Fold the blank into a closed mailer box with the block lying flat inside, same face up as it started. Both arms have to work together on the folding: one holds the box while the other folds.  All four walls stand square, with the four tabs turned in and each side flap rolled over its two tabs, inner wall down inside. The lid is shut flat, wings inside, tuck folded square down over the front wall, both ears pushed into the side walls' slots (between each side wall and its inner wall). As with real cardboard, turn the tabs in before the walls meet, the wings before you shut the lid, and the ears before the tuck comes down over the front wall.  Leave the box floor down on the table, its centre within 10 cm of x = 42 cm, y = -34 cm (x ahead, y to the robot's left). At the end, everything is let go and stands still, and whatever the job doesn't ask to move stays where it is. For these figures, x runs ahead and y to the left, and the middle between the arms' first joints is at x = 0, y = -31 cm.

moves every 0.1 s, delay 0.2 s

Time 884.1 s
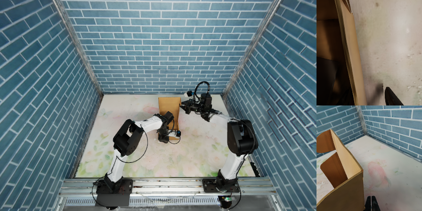C550 R538677399413522543548525584000 L516720350523597497491500400044

R491495486503498498500 L498513496
R492495486503498498500 L498513496498500502500
R492496486502498498500 L498513495498500502500
R493499489 L497512495498500502500
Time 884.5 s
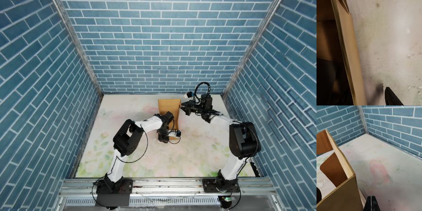C550 R537675396413523543548524584000 L516720351523597498491500400044

R493504492 L497512495498500502500
R494508494 L498512495498500502500
R494509495 L498512495498500502500
R494508495 L497512495498500502500
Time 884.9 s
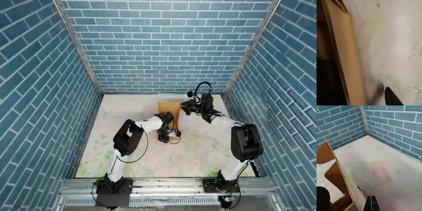C550 R537673395413523543548522585000 L516720351523597498491500400044

R494508495 L498512495498500502500
R494508495 L497512495498500502500
R494508495 L497512495498500502500
R494508495 L498512495498500502500
R495508496 L497512495498500502500
R497505497 L497512495498500502500
R500503499 L497512495498500502500
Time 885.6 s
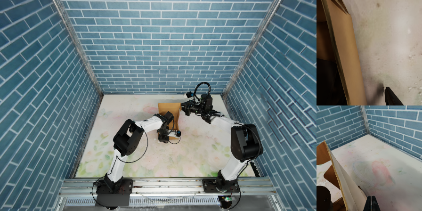C550 R536674394412523542547522586000 L516720351523597498491500400044

L497512495498500502500
L498512495498500502500
L498512495498500502500
L497512495498500502500
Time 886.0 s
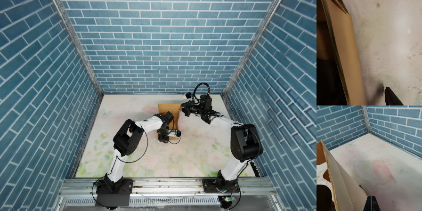C550 R535675393412524542547522586000 L516720351523597498491500400044

L497512495498500502500
L497512495498500502500
L498512495498500502500
L497512495498500502500
L497512495498500502500
L498505497
L499498498499500501500
L500490499501499501500
L501482501504497500500
L501472500510494500500
L501462500516490501500
L501450498522490500500
L503443501526490499500
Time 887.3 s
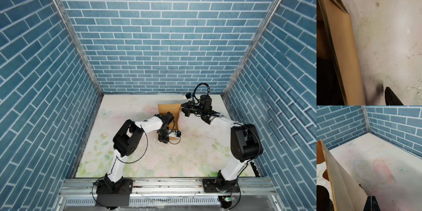C550 R535675393412524542547522585000 L515718348520598501493502400044

L493448501522488496500
L482455500517487494500
L467468500509484492500
L461475502505482490500
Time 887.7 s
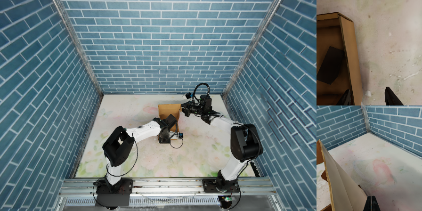C550 R535675393412524542547522585000 L514706344521596519499520402044

L466480505503483489500
R497502495500498498500 L468481503501484487500
R493505490500496497500 L470481500500484485500
R492506487499495496500 L474482499500486486500
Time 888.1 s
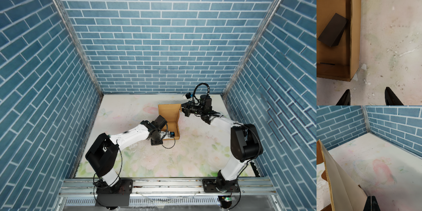C550 R535675393412524542547521586000 L499703342524595523517519403044

R491509484498494495500 L472481499499486486500
R490512481496494493500 L471481498499486485500
R491512482496495494500 L473484497499487487500
R493514480496497493500 L471484495499487486500
